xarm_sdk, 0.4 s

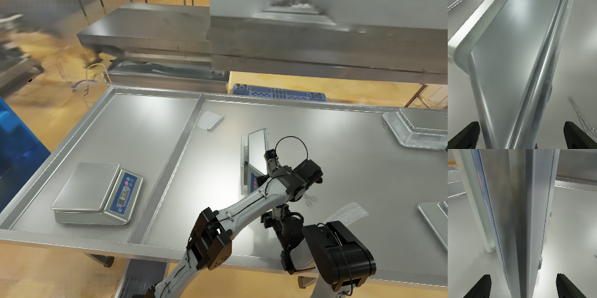R 379 -119 92, 93 31 -19, 33 -94 7, 65. L 411 -102 219, 71 18 -68, 36 -93 12, 84. Camera -41 45 851, 67 4 -74, 9 -100 2
right.set_servo_cartesian([379.3, -118.8, 91.7, 158.6, -78.3, 40.5])
right.set_gripper_position(599)
left.set_servo_cartesian([411.1, -102.0, 218.9, 169.7, -46.2, 28.5])
left.set_gripper_position(777)

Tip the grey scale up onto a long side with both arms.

right.set_servo_cartesian([356.8, -121.8, 94.6, 165.2, -73.9, 30.7])
right.set_gripper_position(602)
left.set_servo_cartesian([382.1, -87.4, 228.0, 175.2, -46.4, 15.2])
left.set_gripper_position(784)
